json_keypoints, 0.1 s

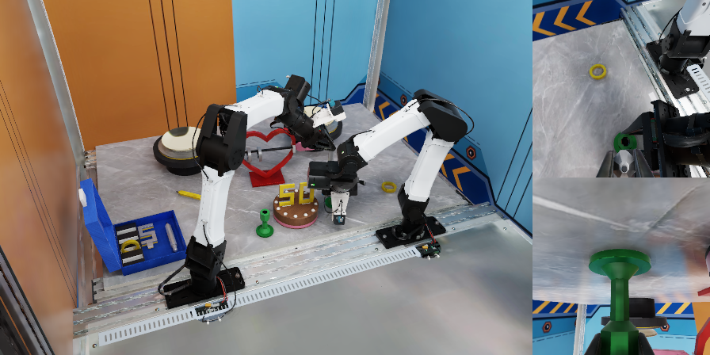R 191 -150 66, 66 -24 -71, 34 94 1, 26. L 205 -129 213, -24 -73 -63, -94 33 -2, 16. Camera -760 404 920, 75 -26 -60, -33 -94 0
{"right": {"points": [111.4, -121.9, 151.3, 183.4, -171.9, 66.2, 199.0, -128.6, 66.4]}, "left": {"points": [234.4, -41.0, 289.4, 188.1, -123.1, 213.0, 222.1, -134.9, 213.6]}}

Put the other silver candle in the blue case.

{"right": {"points": [110.2, -123.4, 149.3, 177.7, -185.0, 63.9, 201.8, -118.8, 64.2]}, "left": {"points": [259.2, 32.1, 289.2, 219.4, -50.1, 210.7, 238.4, -56.4, 210.2]}}
